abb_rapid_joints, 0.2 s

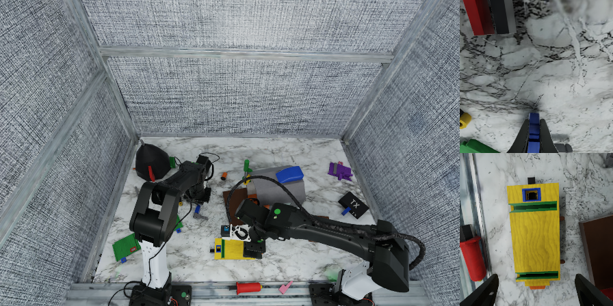R joints 61 94 71 -50 -8 -24, 148 18 105, 1 29 -96, 100 -7 -1, 80. L joints -17 113 77 -54 0 -8, 338 199 26, 0 0 -100, -16 -99 0, 12. Camera -92 98 900, 63 -3 -78, -1 -100 3
T_ROB_R: MoveAbsJ [61.5,94.3,70.5,-50.3,-8.0,-23.6], vmax, fine, tool0;
T_ROB_R: g_MoveTo 80.2;
T_ROB_L: MoveAbsJ [-16.5,112.8,76.5,-54.0,-0.1,-7.7], vmax, fine, tool0;
T_ROB_L: g_MoveTo 11.8;

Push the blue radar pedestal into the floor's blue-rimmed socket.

T_ROB_R: MoveAbsJ [60.6,92.3,77.8,-43.9,-9.9,-6.2], vmax, fine, tool0;
T_ROB_R: g_MoveTo 69.1;
T_ROB_L: MoveAbsJ [-11.7,107.6,81.4,-63.3,8.9,-14.3], vmax, fine, tool0;
T_ROB_L: g_MoveTo 0.0;
